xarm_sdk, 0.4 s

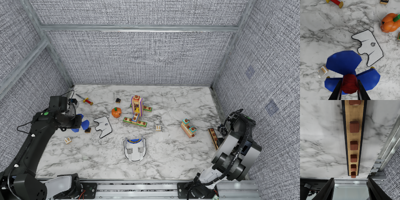R 168 -472 75, -20 -4 -98, 8 -100 2, 53. L 289 322 177, 47 0 -89, 0 -100 0, 24. Camera -128 -60 869, 64 -1 -77, 0 -100 1
right.set_servo_cartesian([168.0, -471.7, 74.8, 178.8, 11.4, 4.3])
right.set_gripper_position(487)
left.set_servo_cartesian([289.3, 321.9, 177.5, -179.8, -27.7, -0.3])
left.set_gripper_position(217)

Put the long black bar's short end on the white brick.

right.set_servo_cartesian([165.6, -478.1, 65.1, 179.7, 11.6, 5.5])
right.set_gripper_position(488)
left.set_servo_cartesian([289.0, 321.8, 177.3, -179.8, -27.7, -0.3])
left.set_gripper_position(0)
